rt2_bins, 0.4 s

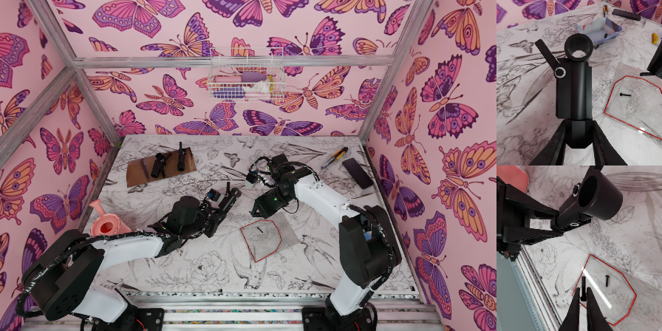R 294 -71 119, -1 59 -81, 66 -61 -45, 7. L 309 49 86, 59 -57 -56, -67 -74 5, 30. Camera -116 -51 884, 62 0 -78, 0 -100 -1

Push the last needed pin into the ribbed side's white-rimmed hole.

0 139 137 128 130 131 124 255 129 128 128 126 129 128 255
